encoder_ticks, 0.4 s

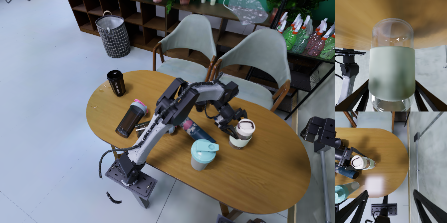R joints -13 77 98 -83 -5 -12, 276 -282 315, 48 -1 -88, 1 -100 2, 93. L joints -27 135 109 -53 62 -101, 368 -114 108, -31 -83 -47, 93 -37 4, 80. Camera -119 3 714, 56 28 -78, 46 -89 0
1899,2922,3167,1098,1987,1908,93,1746,3584,3292,1447,2748,904,80

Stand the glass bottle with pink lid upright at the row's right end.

1899,2922,3167,1098,1987,1908,93,1745,3596,3289,1424,2729,910,55
